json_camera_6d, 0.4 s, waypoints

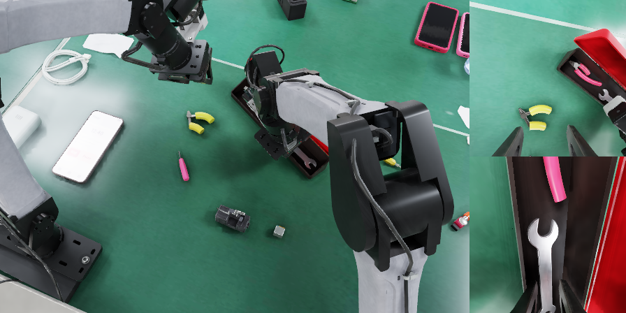R 116 -30 799, 27 23 94, 74 -67 -5, 24. L -74 -155 768, 31 26 91, 93 12 -35, 47. Camera 696, 2 -51 -86
{"right": {"position": [0.116, -0.030, 0.799], "rotation": [-0.620, -0.702, 0.351, 0.737, -0.674, -0.047], "gripper": 0.024}, "left": {"position": [-0.074, -0.155, 0.768], "rotation": [0.203, -0.958, 0.202, 0.928, 0.122, -0.351], "gripper": 0.047}}

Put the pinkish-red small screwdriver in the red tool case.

{"right": {"position": [0.111, -0.047, 0.714], "rotation": [-0.644, -0.679, 0.353, 0.726, -0.688, 0.000], "gripper": 0.025}, "left": {"position": [-0.074, -0.155, 0.768], "rotation": [0.203, -0.958, 0.202, 0.928, 0.123, -0.351], "gripper": 0.048}}
